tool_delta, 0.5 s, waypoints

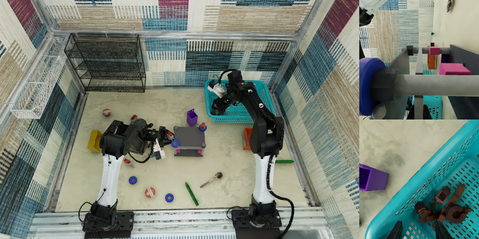R 199 861 694, -40 86 33, 71 6 70, 37. L 1 901 514, 99 0 -15, 0 100 1, 6. Camera 982, 1 82 57, 100 -1 0

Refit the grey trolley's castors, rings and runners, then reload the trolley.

R522430466499492512492 L500507499499498497494
